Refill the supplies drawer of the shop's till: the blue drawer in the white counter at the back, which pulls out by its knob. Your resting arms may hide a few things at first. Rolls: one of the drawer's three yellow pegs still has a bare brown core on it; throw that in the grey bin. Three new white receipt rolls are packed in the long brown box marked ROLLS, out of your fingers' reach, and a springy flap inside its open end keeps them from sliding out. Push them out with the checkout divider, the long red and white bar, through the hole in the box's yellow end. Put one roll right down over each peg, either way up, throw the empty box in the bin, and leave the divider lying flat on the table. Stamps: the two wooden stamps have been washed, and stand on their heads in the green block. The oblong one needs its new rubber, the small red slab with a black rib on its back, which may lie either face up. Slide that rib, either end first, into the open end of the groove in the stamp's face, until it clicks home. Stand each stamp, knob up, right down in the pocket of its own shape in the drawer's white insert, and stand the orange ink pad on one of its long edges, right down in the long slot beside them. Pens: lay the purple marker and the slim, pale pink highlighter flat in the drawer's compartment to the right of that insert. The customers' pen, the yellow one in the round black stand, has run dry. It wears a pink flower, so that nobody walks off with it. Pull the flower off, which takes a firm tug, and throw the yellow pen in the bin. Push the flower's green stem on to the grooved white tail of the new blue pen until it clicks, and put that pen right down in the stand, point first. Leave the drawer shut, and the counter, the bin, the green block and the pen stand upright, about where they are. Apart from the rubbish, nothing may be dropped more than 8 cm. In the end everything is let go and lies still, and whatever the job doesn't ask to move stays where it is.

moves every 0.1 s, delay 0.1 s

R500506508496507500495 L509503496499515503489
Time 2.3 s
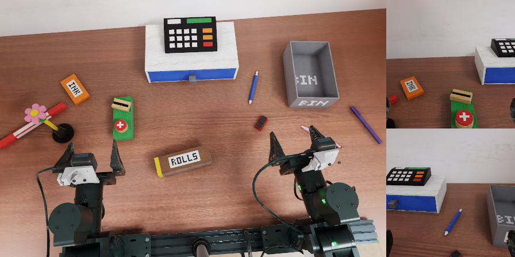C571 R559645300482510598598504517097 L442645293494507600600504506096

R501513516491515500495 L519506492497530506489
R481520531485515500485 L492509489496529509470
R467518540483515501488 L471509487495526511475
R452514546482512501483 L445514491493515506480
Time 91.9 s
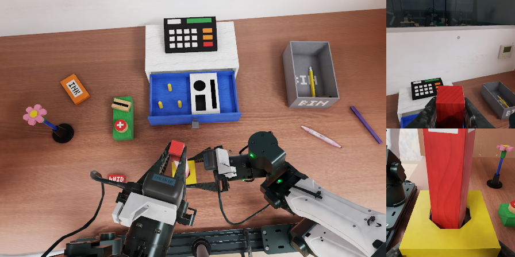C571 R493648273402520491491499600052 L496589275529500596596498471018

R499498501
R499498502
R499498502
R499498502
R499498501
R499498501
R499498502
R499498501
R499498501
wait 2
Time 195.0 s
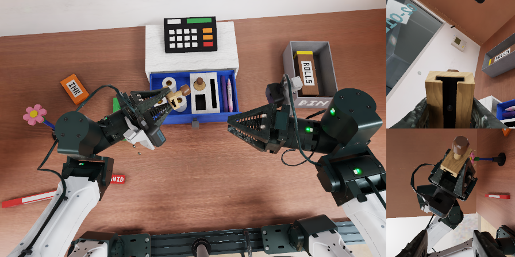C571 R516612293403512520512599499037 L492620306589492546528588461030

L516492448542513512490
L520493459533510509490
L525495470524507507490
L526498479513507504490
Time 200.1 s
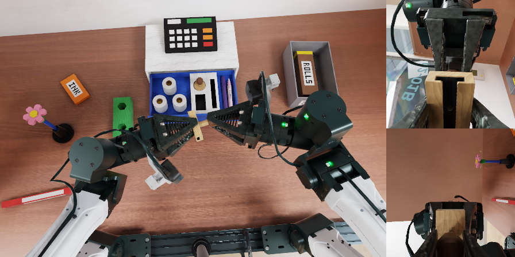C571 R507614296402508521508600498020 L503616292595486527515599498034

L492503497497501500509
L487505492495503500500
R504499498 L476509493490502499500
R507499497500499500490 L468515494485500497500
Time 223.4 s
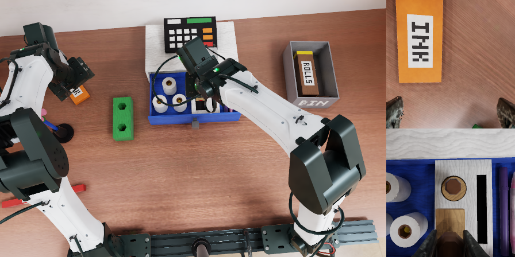C571 R504666343491588547600507505021 L409678348490596525578491563074

R504530493500501495490 L492508491493502504500
R506526492499502496490 L499505496496502502500
R507518494499502496490 L500506496497501501500
R508513495499502496490 L500506496497501501500
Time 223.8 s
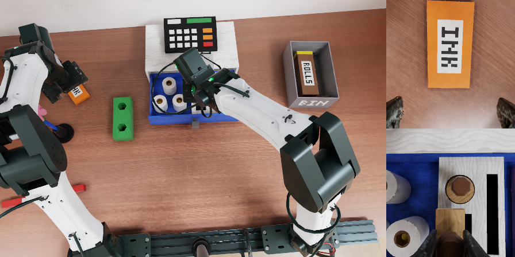C571 R503672342491587548600507506021 L406678347488597522578496562074

R508511495499502496490 L501506496497501500500
R508511495499502496490 L501506496497501500500
R508511495499502496490 L501506497497501500500
R508510495499502496490 L501505498
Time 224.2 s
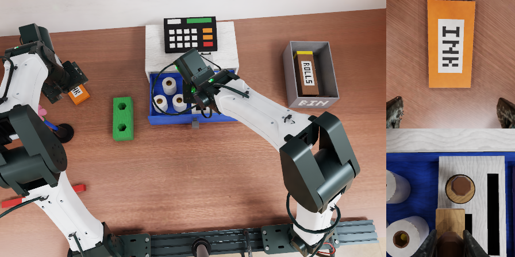C571 R504672342491588548600507506021 L406679346488597521579497562074

R506508496499502496490 L501504499
R504505498500502498490
R502503498
R502502499
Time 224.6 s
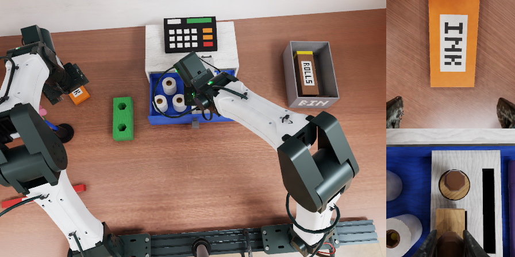C571 R505675341495588547600504504021 L406680346488597519579498561074

hold
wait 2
R499500499
R499500498
hold
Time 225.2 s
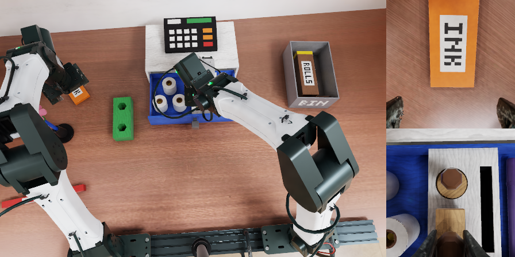C571 R505675341495588547600504504021 L406680346488597519579498561074

hold
R499498501
R499498501
R499498501
R499498501
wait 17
R500501500499500499490
R500503500
R501508499498500498490
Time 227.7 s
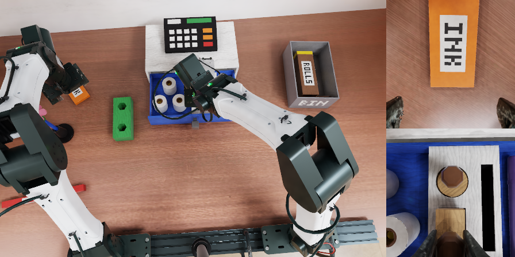C571 R505675341495588547600504504021 L406680346488597519579498561074

R501514498497500498490
R502519498496500497490
R502522497496500496490
R502519497496500497490
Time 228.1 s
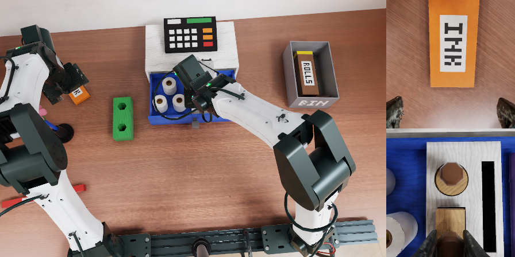C571 R505678340497589545600502504021 L406680346488597519579498561074

R502515498497500497490
R501512498497500498490
R501510498497500498490
R501508498
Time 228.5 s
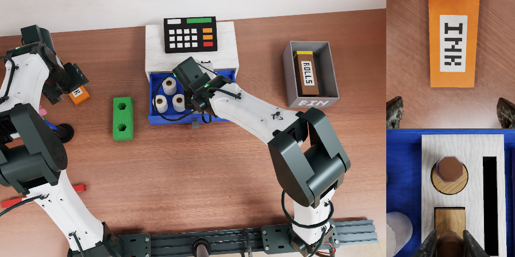C571 R506680340498590544600501503021 L406680346488597519579498561074

R501507498
R501507498
R501507498
R501506497
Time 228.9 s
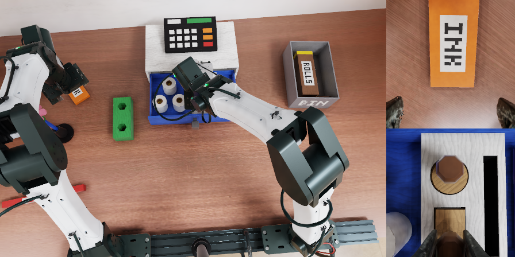C571 R506681340498590544600500503021 L406680346488597519579498561074

R501505498
R501504498
R501504498
R501503498
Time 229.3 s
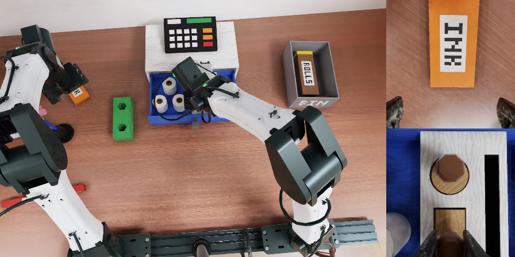C571 R506681340499590543600500503021 L406680346488597519579498561074

R501503498
R501503498
R501503498
R501503498
R501503498
R501502498
R501502498
R501502498
R501502498
R501502498
R501503498
R501502498
R501502498
R501502498
R501502498500499500508 L500506501
R501502498 L500512502499500500500
R501502498499499500514 L500524503497500499500
R501502498499500500510 L500535505496500499500
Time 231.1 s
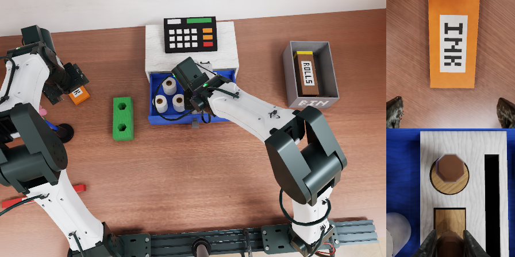C571 R506682340499591542600499503026 L406682346488598518579498561074

R499490501502499501505 L499536505497500499500
R498478505505499503500 L498531504
R498463506507499504500 L498519504499500500500
R498448507509498506500 L499514502
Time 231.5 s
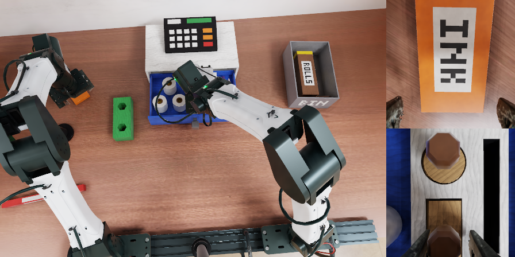C571 R507684338501592539600498504032 L406692347489598515579499561074

R496438509511498507500 L499509501
R496437510512498508500 L499505501
R497453509510498506500 L499502502
R497465508508498504500 L499502502
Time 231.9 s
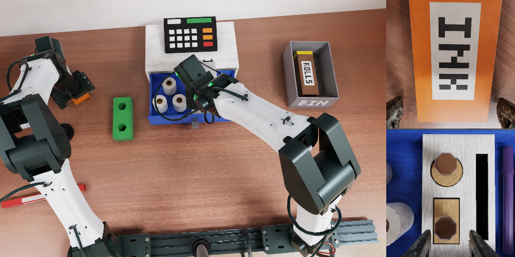C571 R507673338496589545600502505032 L406694347490598514579500561074

R498473507506499503500 L499502502
R498475507506499503500 L499502502
R498475507506499503500 L499502501
R498475507506499503500
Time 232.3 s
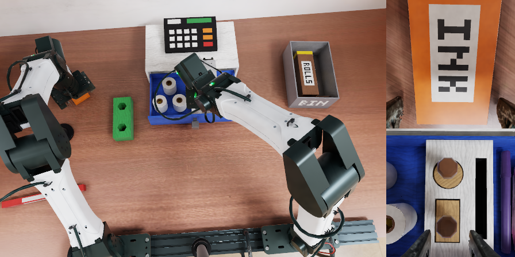C571 R507672338496589545600502505032 L406695347490598514579500561074

R498477507506499503500
R498482506504500502500
R498490505503500502500
R498495504
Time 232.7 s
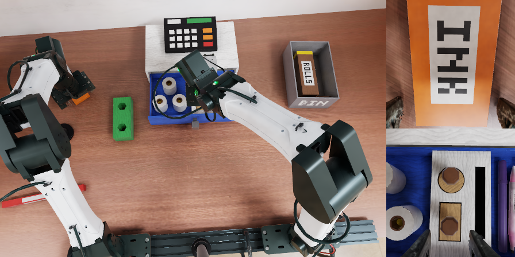C571 R506668339493587548600504507032 L406695347489598514579499561074

R498496504
R499497503
R499497503
R499497502
R500497502
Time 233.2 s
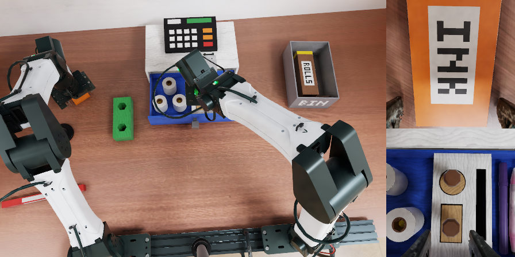C571 R506667339493587549600504507032 L406695347489598514579499561074

R500498501
hold
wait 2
L500500500500500500460
L500500499500500500460
